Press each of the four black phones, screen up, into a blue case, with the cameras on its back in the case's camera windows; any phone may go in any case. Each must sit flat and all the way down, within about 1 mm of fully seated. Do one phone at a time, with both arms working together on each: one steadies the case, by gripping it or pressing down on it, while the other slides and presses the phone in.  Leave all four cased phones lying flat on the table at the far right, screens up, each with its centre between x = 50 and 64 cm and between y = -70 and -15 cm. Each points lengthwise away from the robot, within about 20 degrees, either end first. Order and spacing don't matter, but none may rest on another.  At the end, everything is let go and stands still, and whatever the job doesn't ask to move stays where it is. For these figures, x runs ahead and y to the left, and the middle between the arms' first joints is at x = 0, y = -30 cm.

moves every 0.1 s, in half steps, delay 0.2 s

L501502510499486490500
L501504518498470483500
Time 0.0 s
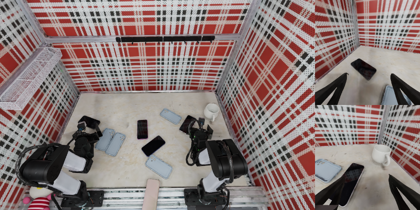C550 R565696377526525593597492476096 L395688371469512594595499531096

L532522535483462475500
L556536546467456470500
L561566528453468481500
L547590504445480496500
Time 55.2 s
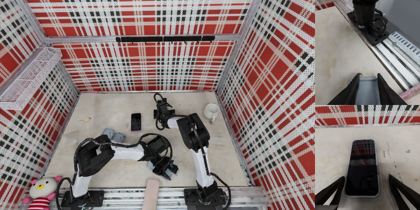C550 R510715416498564577600500502096 L522713305562565456442499418040

L511508512504494502500
L508508512504494502500
L504488516504494502500
L495470518504494502500
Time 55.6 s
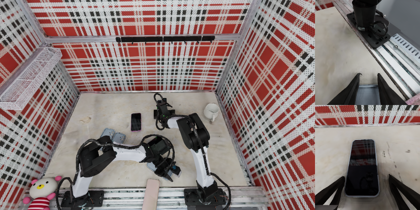C550 R510715416498564577600500502096 L522713305562565456443499418040

L453458543503496500528
L412448564503496500528
L377448585503498497540
L356462580501502499529
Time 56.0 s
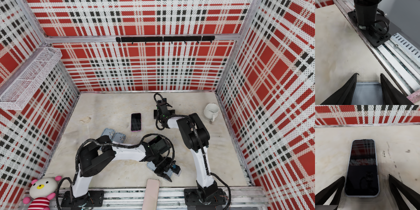C550 R510715416498564577600500502096 L519711310562567458445499416067

L375484547499508501517
L397496518496512501500
L437496490494514500500
L463490474496514498500
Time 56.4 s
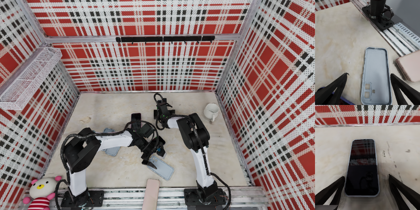C550 R510715416498564577600500502096 L501707327564568464450501413095

L479488474494510497500
L484486477494506497500
L485486478494504497500
L487486480494504497500
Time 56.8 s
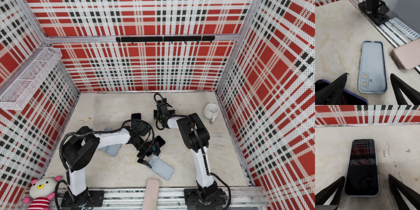C550 R510715416498564577600500502096 L498708326562568461446501416095

L489488483
L493492490
L496498493
L497502497
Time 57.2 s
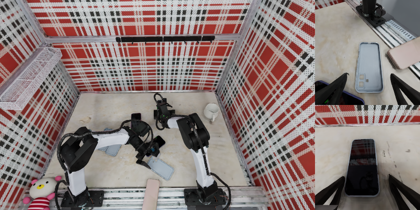C550 R510715416498564577600500502096 L496706323563566458445500417095

hold
hold
hold
L517500489501500501460
L535502479501500501460
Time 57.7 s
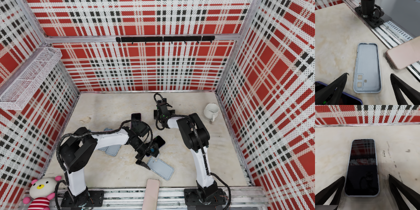C550 R510715416498564577600500502096 L496706323563566458445499417086

L565506462500500500463
L590512450503498500483
L591530460503496500491
L583550476504492502500
